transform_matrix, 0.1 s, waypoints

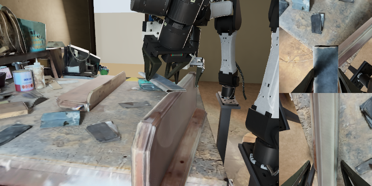R 212 65 172, 5 26 -96, 98 -18 0, 66. L 280 318 249, 31 -35 -88, -78 -63 -3, 51. Camera 220 812 354, 20 -94 -29, -98 -21 0
right matrix: 0.175 0.983 0.048 0.212 0.948 -0.181 0.263 0.065 0.267 -0.001 -0.964 0.172; gripper: 0.066
left matrix: 0.542 -0.780 0.313 0.280 -0.695 -0.626 -0.353 0.318 0.471 -0.026 -0.882 0.249; gripper: 0.051

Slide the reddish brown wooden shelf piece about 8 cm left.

right matrix: 0.174 0.983 0.051 0.212 0.948 -0.181 0.260 0.065 0.265 0.003 -0.964 0.171; gripper: 0.024
left matrix: 0.543 -0.778 0.316 0.280 -0.696 -0.628 -0.349 0.317 0.470 -0.031 -0.882 0.250; gripper: 0.041
